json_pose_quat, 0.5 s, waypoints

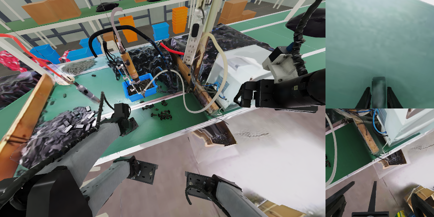R 270 -224 302, 46 -1 -89, 1 -100 2, 93. L 207 282 15, 26 27 -93, 72 -69 0, 24. Camera 56 1 550, 50 17 -85, 19 -98 -8
{"right": {"position": [0.270, -0.224, 0.302], "rotation": [0.009, 0.971, 0.009, 0.238], "gripper": 0.093}, "left": {"position": [0.207, 0.282, 0.015], "rotation": [0.076, -0.903, -0.385, -0.174], "gripper": 0.024}}

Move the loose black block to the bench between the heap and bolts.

{"left": {"position": [0.200, 0.275, 0.081], "rotation": [0.074, -0.897, -0.388, -0.199], "gripper": 0.075}}
